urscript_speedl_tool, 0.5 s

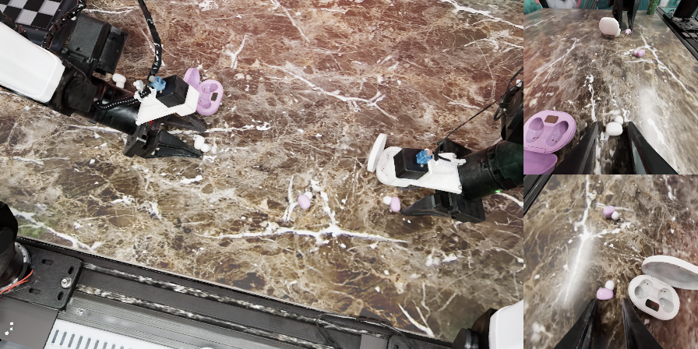R 206 684 275, -63 78 0, -1 -1 100, 32. L -101 687 371, 85 51 -14, -15 -1 -99, 40. Camera 700, 0 91 42, 100 0 0

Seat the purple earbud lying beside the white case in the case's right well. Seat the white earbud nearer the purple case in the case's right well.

speedl(in_tool([-0.001, 0.000, 0.000, 0.00, 0.00, 0.00]), a=5) # right
rq_move(169) # right
speedl(in_tool([0.000, 0.000, 0.000, 0.00, 0.00, 0.00]), a=5) # left
rq_move(144) # left
